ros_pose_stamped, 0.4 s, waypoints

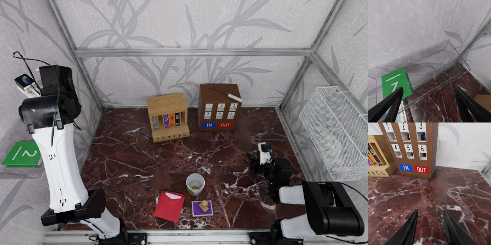R 351 -279 88, 92 23 -31, 24 -97 0, 49. L 280 471 455, 41 72 -55, 87 -50 -1, 93. Camera -119 59 889, 64 0 -77, -1 -100 0
right_pose: {position: {x: 0.3506, y: -0.2792, z: 0.0876}, orientation: {x: -0.803, y: -0.099, z: -0.583, w: 0.074}}
right_gripper: {position: 0.0491}
left_pose: {position: {x: 0.2799, y: 0.4707, z: 0.4555}, orientation: {x: -0.764, y: -0.440, z: -0.406, w: 0.240}}
left_gripper: {position: 0.0933}

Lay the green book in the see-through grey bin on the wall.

right_pose: {position: {x: 0.3506, y: -0.2792, z: 0.0876}, orientation: {x: -0.804, y: -0.099, z: -0.582, w: 0.074}}
right_gripper: {position: 0.0498}
left_pose: {position: {x: 0.3093, y: 0.4036, z: 0.4389}, orientation: {x: -0.843, y: -0.230, z: -0.470, w: 0.125}}
left_gripper: {position: 0.0936}
